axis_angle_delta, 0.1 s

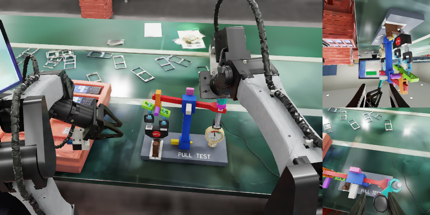R 352 -119 290, 74 13 -67, 17 -99 0, 33. L 274 128 190, 22 -79 -57, 97 26 2, 36. Camera -262 -45 730, 76 8 -64, 10 -99 0

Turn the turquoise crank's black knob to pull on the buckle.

right position: 0.1 -0.3 -0.2; rotation: 0.25 0.88 0.41 0.6; gripper: 2.9
left position: 0.0 0.0 0.0; gripper: 3.6
